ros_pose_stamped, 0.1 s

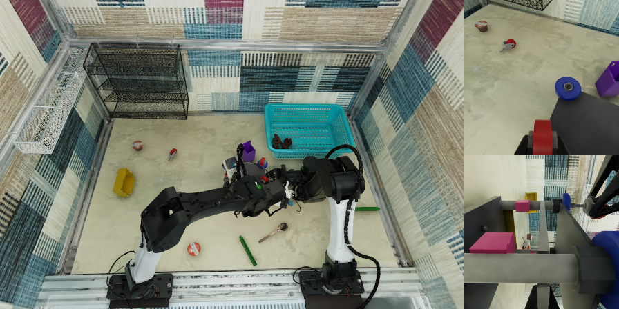R 345 -99 82, -2 100 0, 1 0 100, 6. L 297 21 165, 77 37 -52, 43 -90 0, 19. Camera -168 33 982, 57 -3 -82, -2 -100 1
right_pose: {position: {x: 0.3451, y: -0.0991, z: 0.0815}, orientation: {x: 0.004, y: -0.708, z: -0.706, w: 0.012}}
right_gripper: {position: 0.0056}
left_pose: {position: {x: 0.2970, y: 0.0211, z: 0.1647}, orientation: {x: -0.851, y: -0.193, z: -0.476, w: 0.109}}
left_gripper: {position: 0.0194}

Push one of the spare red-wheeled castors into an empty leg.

right_pose: {position: {x: 0.3450, y: -0.0991, z: 0.0818}, orientation: {x: 0.004, y: -0.709, z: -0.706, w: 0.012}}
right_gripper: {position: 0.0000}
left_pose: {position: {x: 0.2970, y: 0.0211, z: 0.1615}, orientation: {x: -0.851, y: -0.191, z: -0.476, w: 0.109}}
left_gripper: {position: 0.0000}
